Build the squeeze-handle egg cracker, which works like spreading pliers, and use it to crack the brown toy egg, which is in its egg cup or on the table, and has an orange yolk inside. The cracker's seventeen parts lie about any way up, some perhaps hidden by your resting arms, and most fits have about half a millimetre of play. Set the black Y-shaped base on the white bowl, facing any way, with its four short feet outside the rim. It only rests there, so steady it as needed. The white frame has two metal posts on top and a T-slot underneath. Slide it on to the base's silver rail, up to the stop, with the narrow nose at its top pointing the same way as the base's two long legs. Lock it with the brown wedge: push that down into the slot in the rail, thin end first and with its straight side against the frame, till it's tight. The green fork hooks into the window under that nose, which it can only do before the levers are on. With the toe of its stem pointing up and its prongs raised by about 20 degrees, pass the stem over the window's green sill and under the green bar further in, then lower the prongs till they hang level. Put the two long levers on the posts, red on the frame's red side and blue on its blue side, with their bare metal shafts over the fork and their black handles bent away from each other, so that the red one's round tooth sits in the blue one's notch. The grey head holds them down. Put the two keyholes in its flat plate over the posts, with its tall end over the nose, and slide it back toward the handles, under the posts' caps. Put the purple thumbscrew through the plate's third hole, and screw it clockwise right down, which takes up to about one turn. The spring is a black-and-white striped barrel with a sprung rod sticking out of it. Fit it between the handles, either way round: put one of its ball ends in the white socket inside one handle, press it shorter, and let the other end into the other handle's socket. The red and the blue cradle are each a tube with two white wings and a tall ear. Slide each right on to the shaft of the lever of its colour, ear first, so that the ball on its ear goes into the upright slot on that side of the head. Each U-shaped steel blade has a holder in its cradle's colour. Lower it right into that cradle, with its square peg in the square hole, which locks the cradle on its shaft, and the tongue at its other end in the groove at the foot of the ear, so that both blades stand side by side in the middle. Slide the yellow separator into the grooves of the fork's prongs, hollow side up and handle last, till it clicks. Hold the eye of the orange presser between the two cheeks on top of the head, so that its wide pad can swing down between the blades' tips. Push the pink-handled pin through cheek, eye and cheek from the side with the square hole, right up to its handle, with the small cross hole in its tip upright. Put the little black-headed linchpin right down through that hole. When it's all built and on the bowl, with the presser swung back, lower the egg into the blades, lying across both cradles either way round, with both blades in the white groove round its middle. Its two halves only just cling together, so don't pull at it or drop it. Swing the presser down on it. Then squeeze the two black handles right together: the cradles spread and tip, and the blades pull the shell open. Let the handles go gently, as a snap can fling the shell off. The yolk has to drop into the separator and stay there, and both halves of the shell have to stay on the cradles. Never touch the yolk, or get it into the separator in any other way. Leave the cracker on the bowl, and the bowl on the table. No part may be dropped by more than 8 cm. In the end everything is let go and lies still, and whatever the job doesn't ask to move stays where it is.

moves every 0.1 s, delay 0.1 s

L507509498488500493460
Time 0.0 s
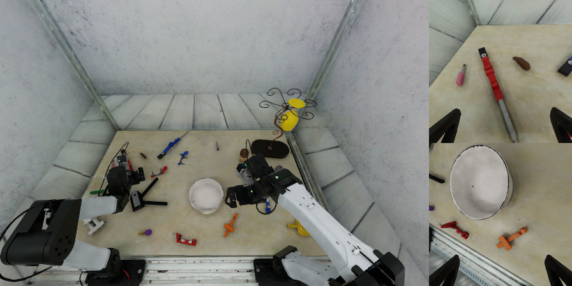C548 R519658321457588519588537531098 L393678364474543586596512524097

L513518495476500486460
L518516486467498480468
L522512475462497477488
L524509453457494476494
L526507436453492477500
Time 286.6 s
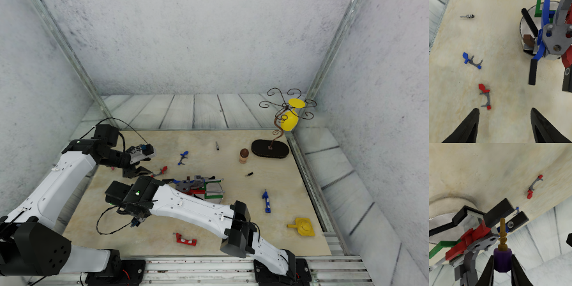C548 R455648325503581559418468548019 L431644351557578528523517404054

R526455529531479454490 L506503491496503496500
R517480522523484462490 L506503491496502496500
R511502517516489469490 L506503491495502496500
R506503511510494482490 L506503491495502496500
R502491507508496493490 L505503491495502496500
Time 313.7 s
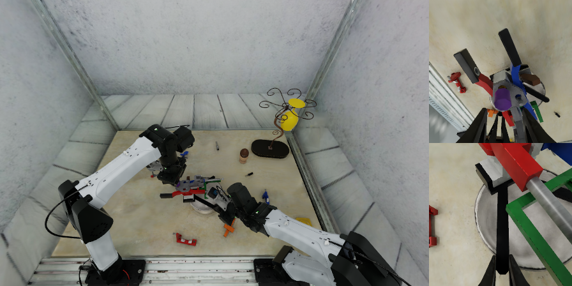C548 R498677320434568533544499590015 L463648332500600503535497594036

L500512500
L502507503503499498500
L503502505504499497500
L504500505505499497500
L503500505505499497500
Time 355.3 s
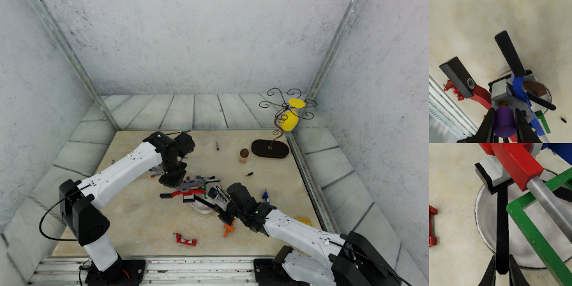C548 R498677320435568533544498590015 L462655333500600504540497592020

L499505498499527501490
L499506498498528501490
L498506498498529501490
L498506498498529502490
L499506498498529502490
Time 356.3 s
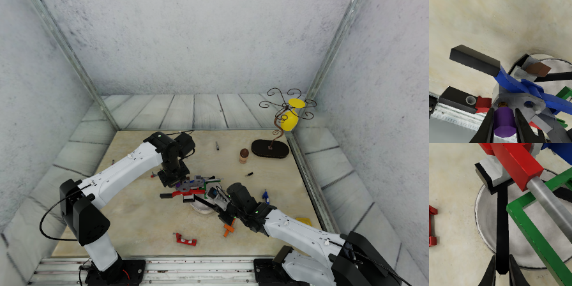C548 R498677320435568533544498590015 L461655332502600503587497550020

L497506499499529502490
L497506499499529502490
L497506499499529502490
L497506499499529502490
L497505499499529502490
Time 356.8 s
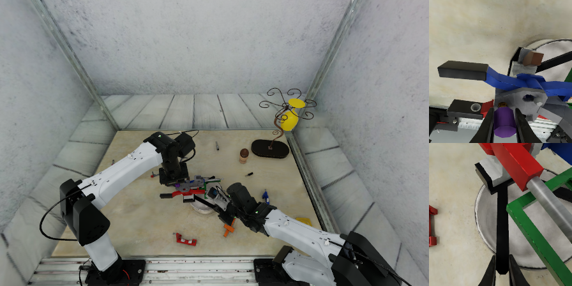C548 R498677320435568533544498590015 L460655333502600502598497519020

L498505499499529502490
L498505499499529502490
L498505499499529502490
L497505499499529502490
L497505499499529502490
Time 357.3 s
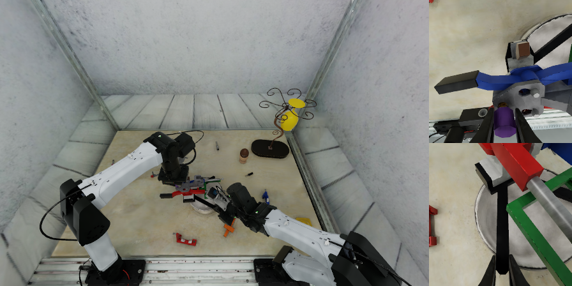C548 R498677320435568533544498590015 L459655333503600501599497485020

L497505499499529502490
L498505499499529502490
L498505499499529502490
L498505499499529502490
L497505500499529502490
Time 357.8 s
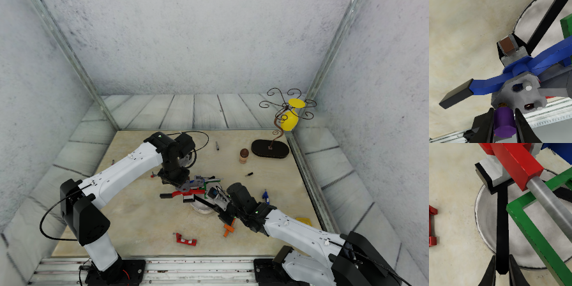C548 R498677320435568533544498590015 L459655334503600500589497454020

L497505500499529502490
L498504500499529502490
L498504500499529501490
L498504500499529501490
L498504500500529501490
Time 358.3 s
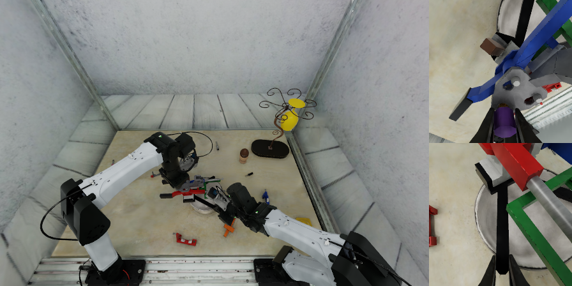C548 R498677320435568533544498590015 L459656335503600499568497427020

L498504499500521501490
L498504500500513501490
L498504500500507501490
L498504500500504501490
L499504500
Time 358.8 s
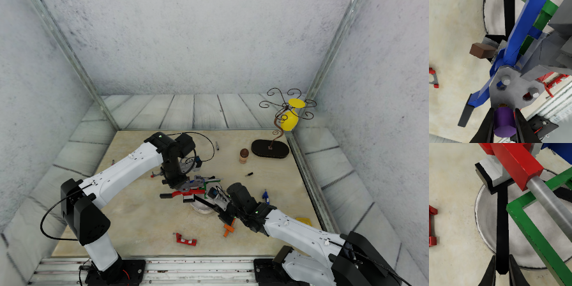C548 R498677320435568533544498590015 L459656335502600498553497415020

L499504500
L499503500
L498503500
L499502500501500501515
L499500501501500500515
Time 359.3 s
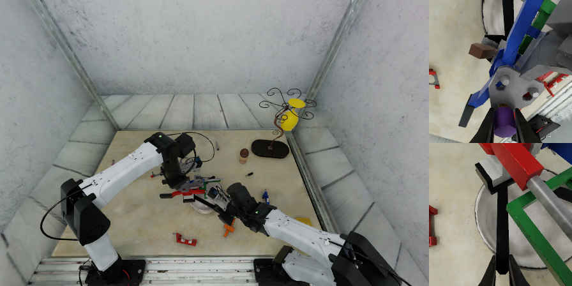C548 R498677320435568533544498590015 L459656335502600498551497414021

L500500501501500500511
L503497504503500497500
L505496505503493497500
L506496505503486497500
L506495505504480497500
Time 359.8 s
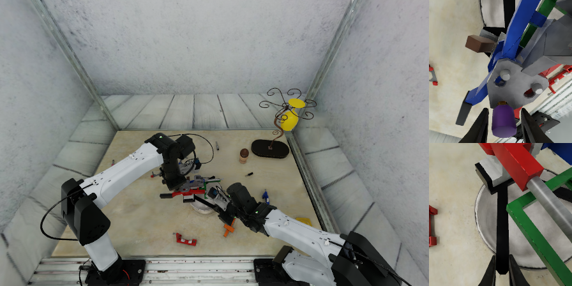C548 R498677320435568533544498590015 L457657334499600496553497415033

L506494506504476496500
L506493507504473496500
L507493507504472496500
L508493508505458496500
L508493508506443496500
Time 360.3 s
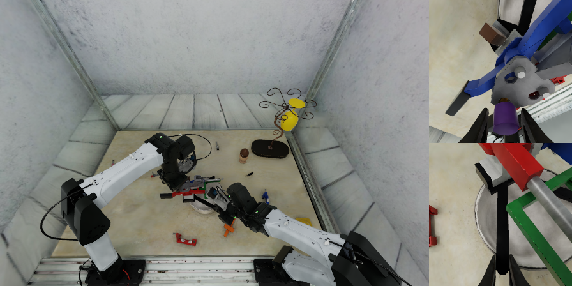C548 R498677320435568533544498590015 L456656333498600496574498433033

L509493509506431496500
L509493510507425496500
L509493510507422496500
L509494510507421496500
L508494511507420497500
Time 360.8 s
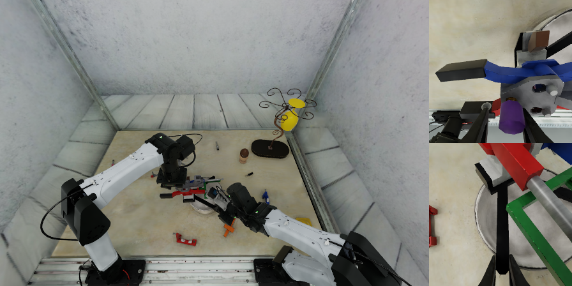C548 R498677320435568533544498590015 L458656330498600497600502505033

L506494512507419497500
L504494511507418498500
L503493510506418499500
L501493509505440499479
L501493508504462499479
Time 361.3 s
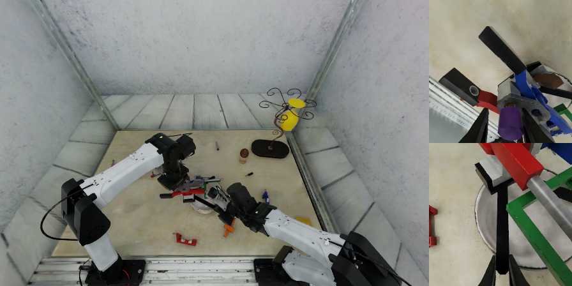C548 R498677320435568533544498590015 L462656330499600500556500583029

L499493505503479500489
L498494504503488500492
L498494504503493500492
L498494504503495500492
L498494504503496500490
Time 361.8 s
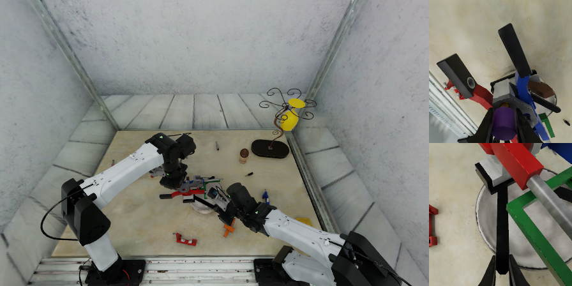C548 R497677320435568533544498590015 L463656331499600501536499593021

L498494504502497500490
L498494504502497500490
L498494504502498500490
L498494504503498500490
L498494504503498500490
L498494504502498500490
L498494504502498500490
L498494504502498500490
L498494504502498500490
L498494504502498500490
L498494503502498500490
L498494503503498500490
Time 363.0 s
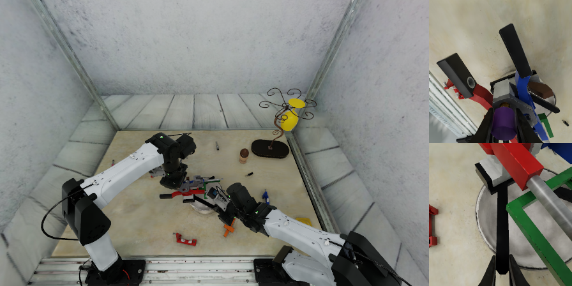C548 R497677320435568533544498590015 L463656331499600501535500594021

L498494503503498500490
L498494503
L498494503
L498494503
L498494503
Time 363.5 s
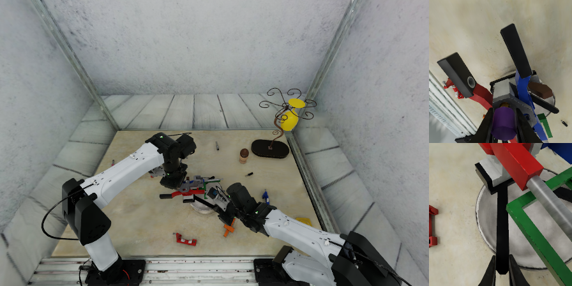C548 R497677320435568533544498590015 L463656331499600501534500594021

L498495503
L498495503
L498495503
L498495503
L498495503
L498496503502508500490
L498496502502515500490
L498497502502522500490
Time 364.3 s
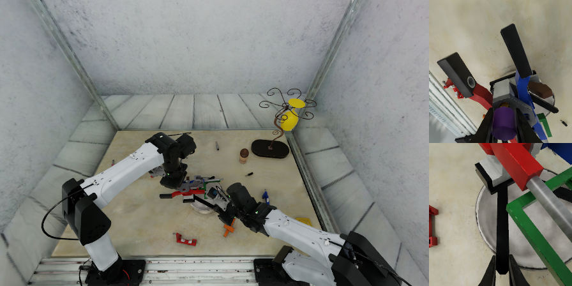C548 R497677320435568533544499590015 L463656331499600501535499593021

L498498502501526500490
L498498502501528500490
L498499502501529500490
L498500502501529500490
L498501502501529500490
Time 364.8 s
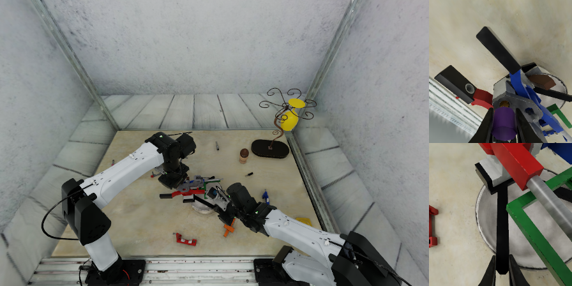C548 R497677320435568533544499590015 L462656331500600501561499580021

L499501502501529500490
L499501502501529500490
L499501503501530500490
L499501503501530500490
L499502503501530500490
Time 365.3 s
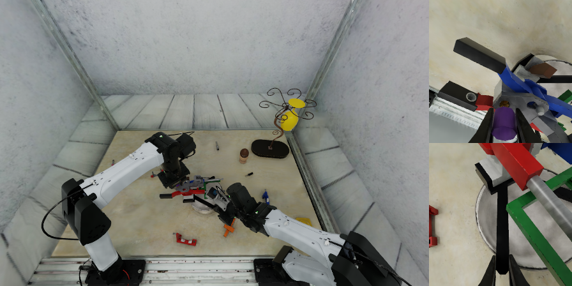C548 R497677320435568533544498590015 L461656331500600500583500556021

L500502503501530500490
L500502503501530499490
L500502503501530499490
L500502503501529499490
L501502503501529499490
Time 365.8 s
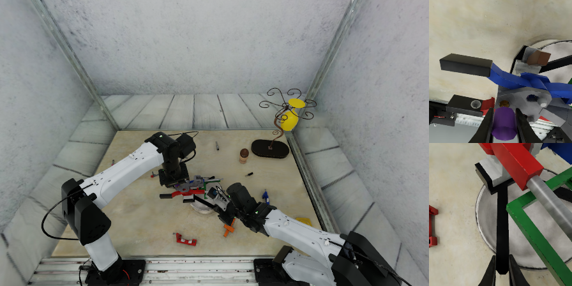C548 R497677320435568533544498590015 L460656331500600500597500525021

L501502503501529499490
L501502503501530499490
L502502503501530499490
L502502503501530499490
L502502503501530499490
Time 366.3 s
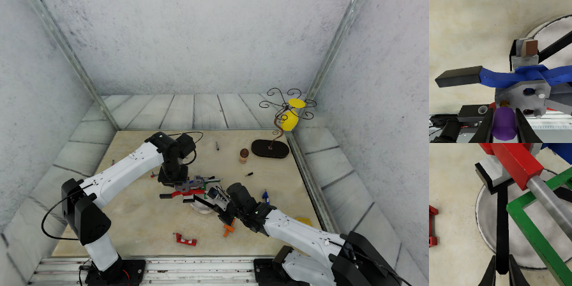C548 R497677320435568533544498590015 L459655332500600499600500492021

L502502503501530498490
L503502503501530498490
L503503503501530498490
L503503503501530498490
L503503502500530498490
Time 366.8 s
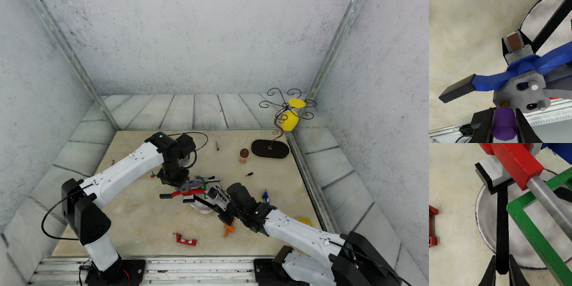C548 R497677320435568533544498590015 L458655333500600499592500460021

L503503502500530498490
L504503502500530498490
L504503502500530498490
L504503502500530498490
L504503502500530498490
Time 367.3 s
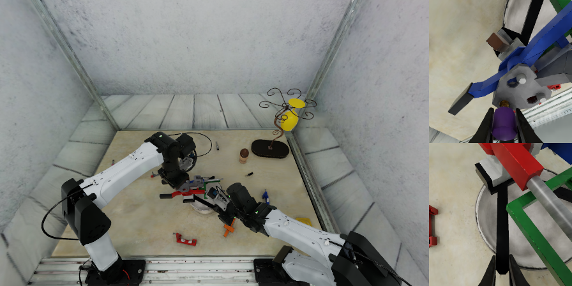C548 R497677320435568533544498590015 L458655334499600498574499432021

L504503502500530497490
L504503501500522497490
L504503501500514497490
L505503501500508497490
L505503501500505497490
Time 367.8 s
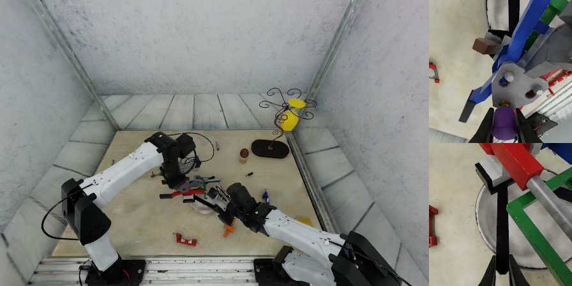C548 R497677320435568533544498590015 L458655335499600498554499416021

L505503501500504497490
L505503501500503497490
L505503501500503497490
L505503501500502497490
L505502501501502497514
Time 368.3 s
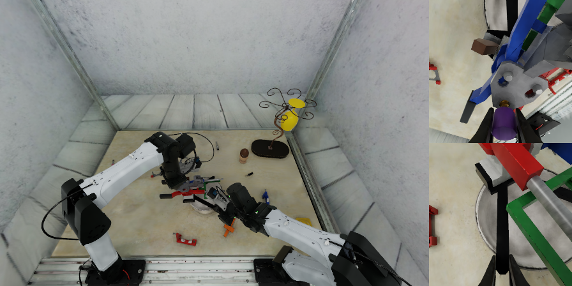C548 R497677320435568533544498590015 L458655335499600498552499415021

L505500501501502496514
L505500501501502496510
L508500500500502495500
L509499500500495494500
L510498500501488494500
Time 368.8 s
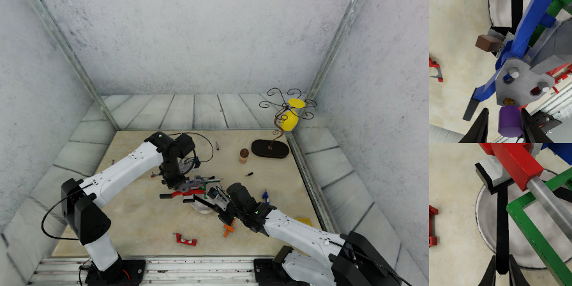C548 R497677320435568533544498590015 L456655336497600499553501415033

L511497500501482494500
L511496500501478493500
L512496501501476493500
L512496501502475493500
L512497501502460493500
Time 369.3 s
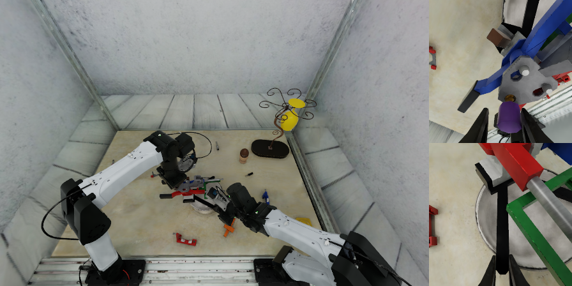C548 R497677320435568533544498590015 L456654335496600499570502429033

L512499502503445493500
L513499503503433493500
L513499504504427493500
L512499505505424494500
L511500506505423495500
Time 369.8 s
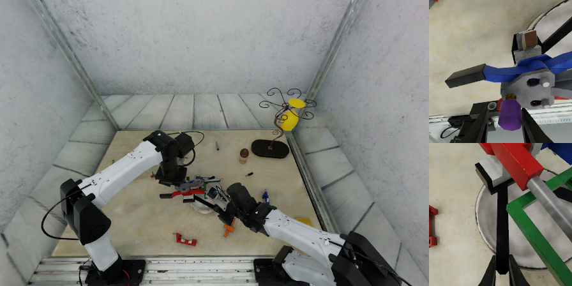C548 R497677320435568533544498590015 L457654332498600498599502489033

L510500506505422496500
L509500505504422496500
L509500504504422496500
L509501503503422495500
L509501502503443495500
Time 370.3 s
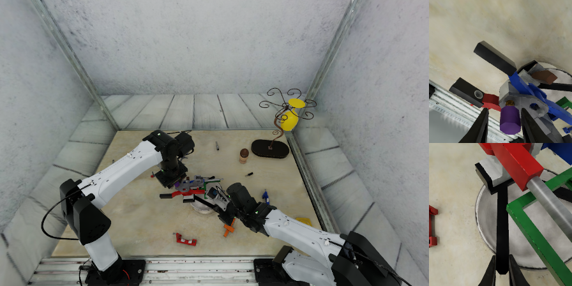C548 R497677320435568533544498590015 L459654331496600502567501574033

L509501502502465495500
L510501502502482495500
L510501502501492495500
L510501502501496495500
L510501501501498495500
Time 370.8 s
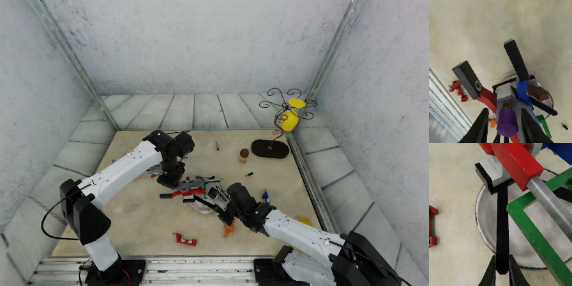C548 R497677320435568533544498590015 L460654332495600502534500594033

L510502501501499495500
L510502501501500495500
L510502501501501495500
L510502501501501495500
L509502501501501495500
L510502500500501495500
L509502500500501495500
L509502500500501495500
L509502500500501495500
L509502500500501495500
L509502500500501495500
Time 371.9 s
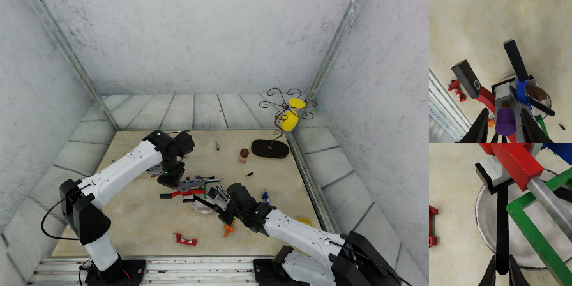C548 R497677320435568533544498590015 L460653332495600503533499594033

L509502500500501495500
L507502498500501496500
L505502497
L503502496
L503501496
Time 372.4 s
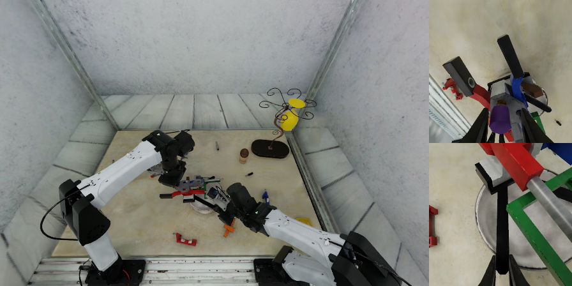C548 R497677320435568533544498590015 L462654333498600504533496594033

L503502496
L503502496
L503502496
L503502496498501499479
L503502496498501499479
L502502496498501499489
L503502498499501499492
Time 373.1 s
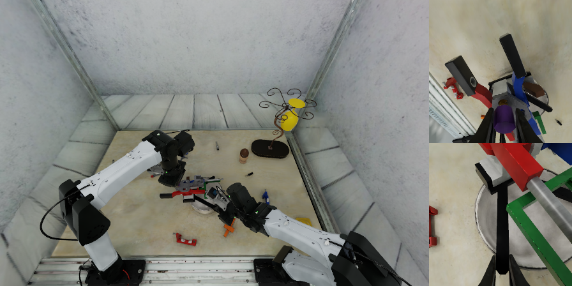C548 R497677320435568534544498590015 L462653333498600504533497594021

L503502498499501499492
L503502498499501499492
L503502498
L503502498
L502502498
L502502499
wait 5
L501502499
L500504499498500500490
L500505499498504501490
L500504498498508501490
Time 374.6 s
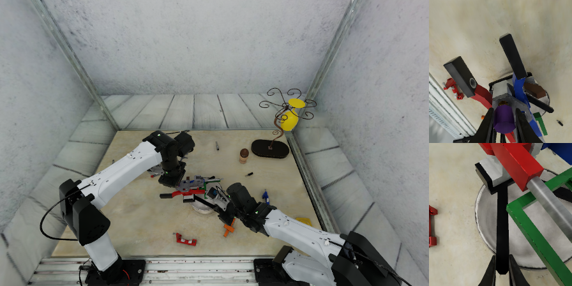C548 R498677320435568534544498590015 L462654333498600503533497594021

L501505498498512501490
L500506498497514501490
L500505498497515501490
L500505498497515501490
L500505498497516501490
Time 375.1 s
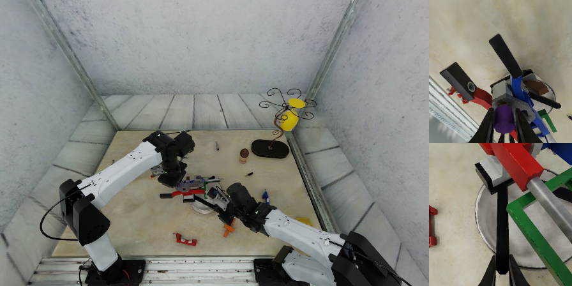C548 R498677320435568534544498590015 L461654333499600504546497589021

L499505498497516501490
L500505498497516501490
L500505497497516502490
L500505497497515502490
L499505497497515502490
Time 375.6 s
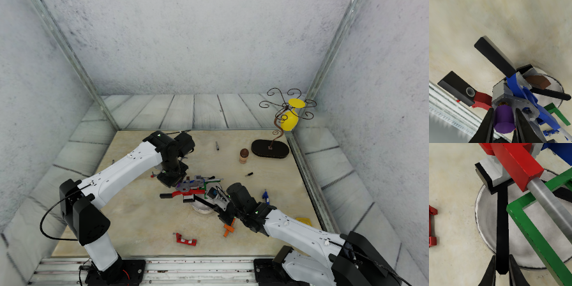C548 R498677320435568534544498590015 L461654333499600504562498578021

L498505498497515502490
L498505498497516502490
L499506497497516502490
L499505497497516502490
L499506497497516502490
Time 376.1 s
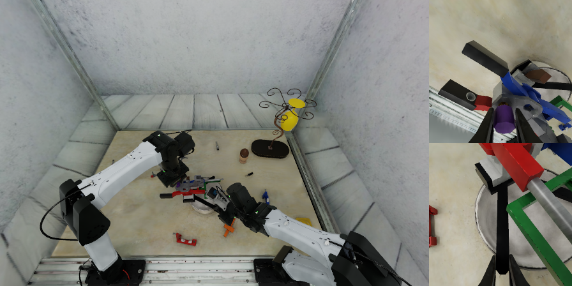C548 R498677320435568534544498590015 L461655333500600504576498565021

L498505497497516502490
L498505497497516502490
L498505497497516502490
L498505497497515502490
L498505497497515502490
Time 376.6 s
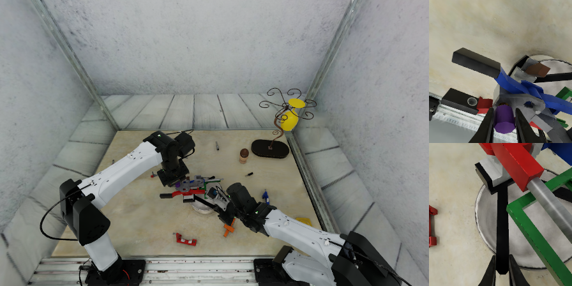C548 R498677320435568534544498590015 L460655333501600503587498550021

L498505497497516502490
L498505497497516502490
L498505497497516502490
L497505497497516502490
L497505497497516502490
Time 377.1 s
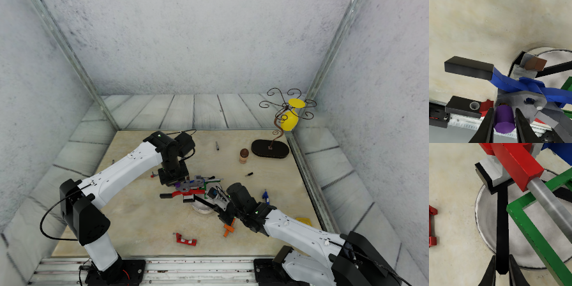C548 R498677320435568534544498590015 L460655333501600503594498533021

L498505497497516502490
L498505496497516502490
L498505496497515502490
L498505497497515502490
L497505497497515502490
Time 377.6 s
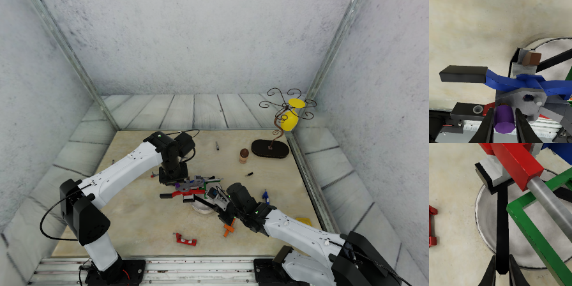C548 R498677320435568534544498590015 L459655333502600503599498514021

L497505497497516502490
L498505496497516502490
L498505496497516503490
L498505496497516503490
L497505497497516503490
